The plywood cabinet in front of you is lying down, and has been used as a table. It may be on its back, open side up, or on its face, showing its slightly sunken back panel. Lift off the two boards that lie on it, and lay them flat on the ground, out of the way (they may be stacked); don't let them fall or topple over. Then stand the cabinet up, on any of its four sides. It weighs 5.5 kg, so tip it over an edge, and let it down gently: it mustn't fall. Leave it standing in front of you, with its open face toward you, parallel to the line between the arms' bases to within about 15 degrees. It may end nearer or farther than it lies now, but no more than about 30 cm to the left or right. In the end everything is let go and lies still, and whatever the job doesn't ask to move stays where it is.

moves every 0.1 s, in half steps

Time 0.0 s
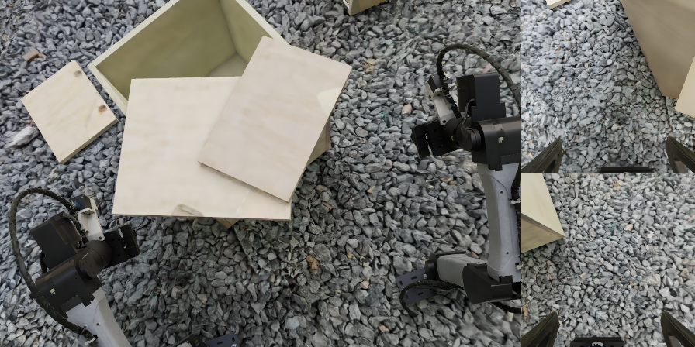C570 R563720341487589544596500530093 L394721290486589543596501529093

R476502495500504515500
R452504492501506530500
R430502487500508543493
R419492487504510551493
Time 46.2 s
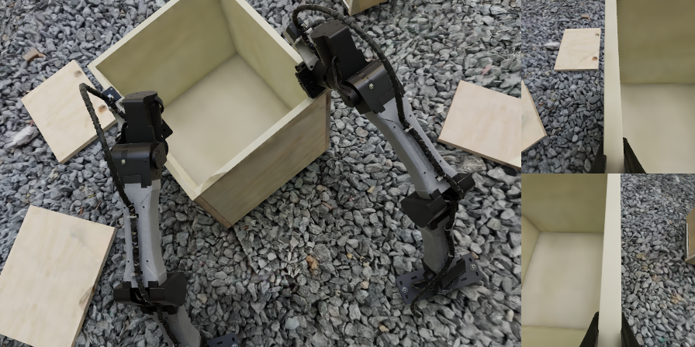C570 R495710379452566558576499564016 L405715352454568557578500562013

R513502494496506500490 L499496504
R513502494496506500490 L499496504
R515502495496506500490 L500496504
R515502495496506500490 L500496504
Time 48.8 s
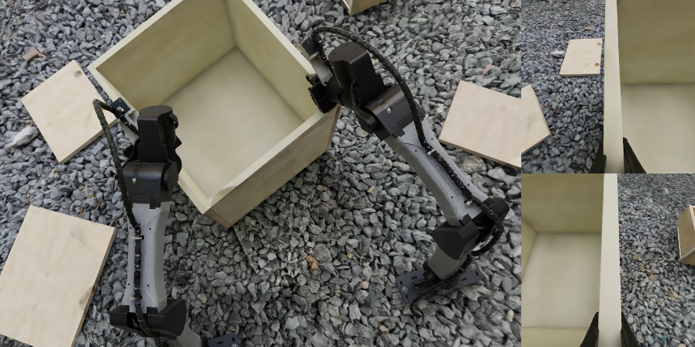C570 R502709371450557565578498562015 L411709345450560562578500563013

R573522402490500498490 L569436418518510509490
R575528403490500498490 L572440416517510511490
R576532401492502499490 L572444416519510512490
R576536401491502501490 L574448415519510512490
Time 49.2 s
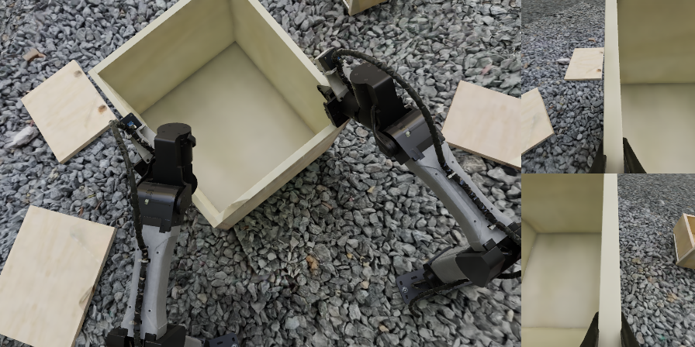C570 R507708364446549568578498562015 L417705337446552566577500563013

R573540402491502501490 L571452418519510512490
R572544406493502502490 L572458421516512513490
R569548407493502502490 L571464423516512513490
R572552410491502501490 L575456435523512507490
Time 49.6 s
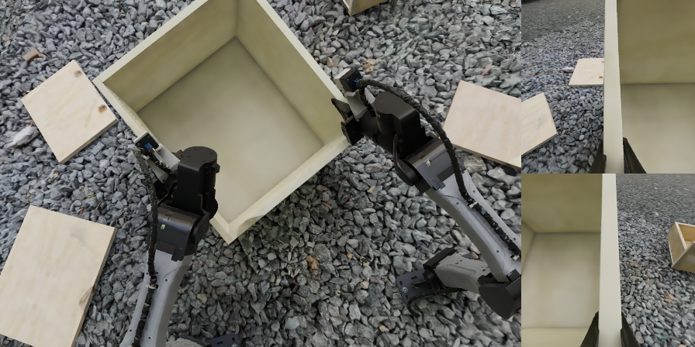C570 R514708356444539573579498562015 L424701328442541570577501564013

R574556415490504498490 L580452445530514501490
R574558422487506499490 L583442458533514498490
R575562424486506499490 L589434466540514492490
R580562435482508502490 L596420484540514490490
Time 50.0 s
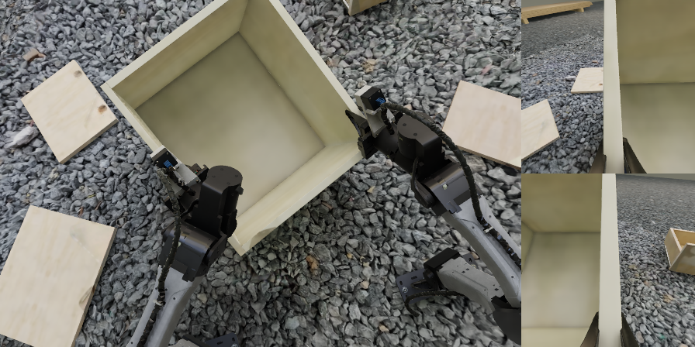C570 R521710350442530575579500561015 L432697321440532573578503563013

R578562443478510502490 L602410497540516486490
R576560450477512504490 L600408514538518485490
R571558455477514504490 L598408524535520482490
R561558453479514505490 L589416524536524480490
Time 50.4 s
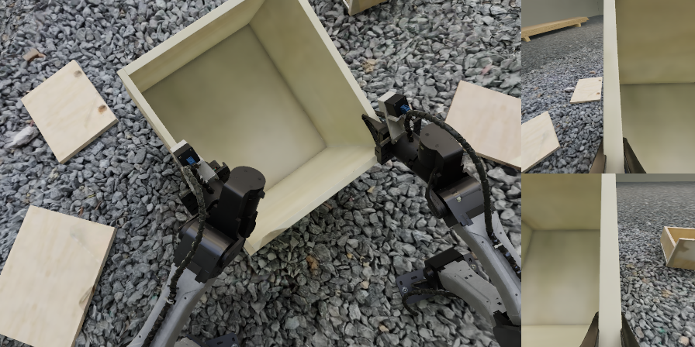C570 R529711348443526578581507558015 L440690323441525577580508559013

R553556452481516503490 L584424522534528479490
R546556449484518502490 L578428524534534479490
R541554450485520500490 L576428526533538481490
R538554446488524497490 L567434526534542479490
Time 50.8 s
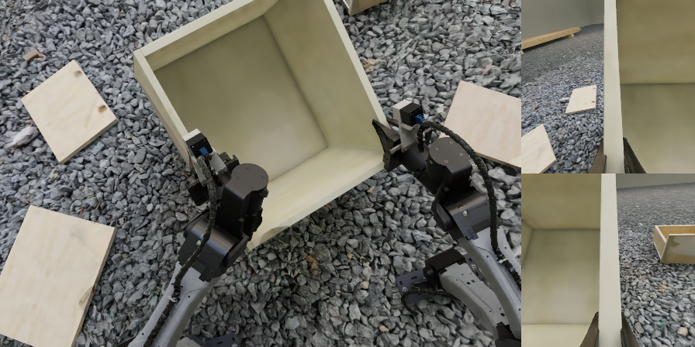C570 R534713345448522582585512551015 L445686326446520582584512553013

R529554443491526494490 L559440525536548480490
R523556442493528491490 L553444523537552478490
R523556447494530487490 L555444524536554480490
R522556450495530485490 L557444525535556482490
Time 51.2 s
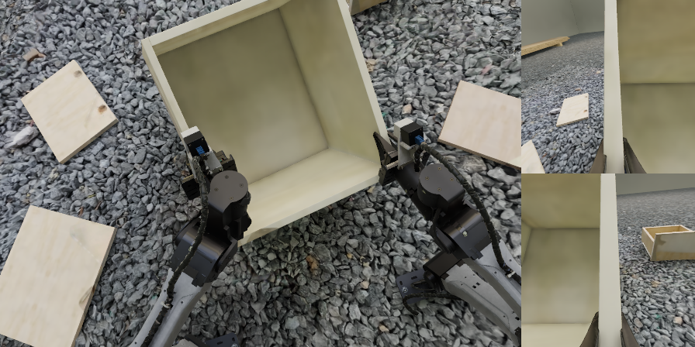C570 R534714339458518589591512541015 L444686330455515588589513544013

R523556453498530484490 L560446523534558485490
R520556454499530480490 L562448522534560485490
R519556458502532479490 L563450520533560487490
R515556461503532475490 L563454520532562489490
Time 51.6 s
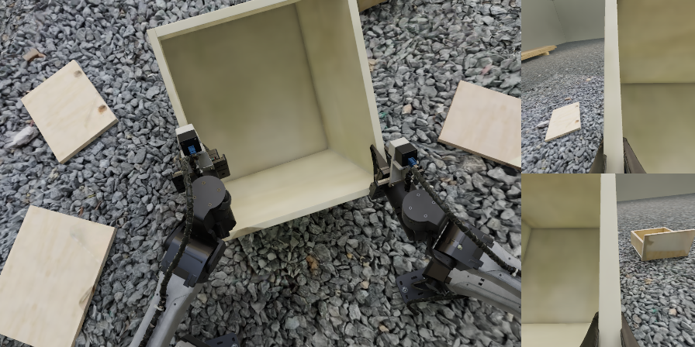C570 R532716333468514594594512531015 L442686333464511593593513534013

R513556462506532474490 L565456519530562490490
R508554464508530469490 L559462515530562490490
R504550463511530468490 L555470509530562490490
R501548466510528463490 L549478500527560487490
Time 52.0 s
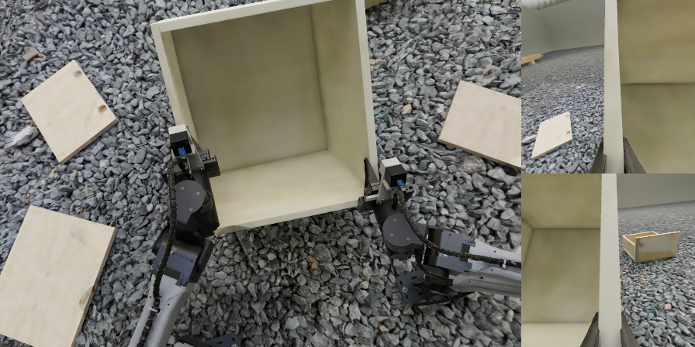C570 R528718326479508597597511520015 L439687336476506597597512523013

R501546466509526461490 L551478496525560486490
R498546467508524458490 L549482491523558485490
R496546466509524454490 L545488483522558483490
R494544467509518454490 L534500475518552481490
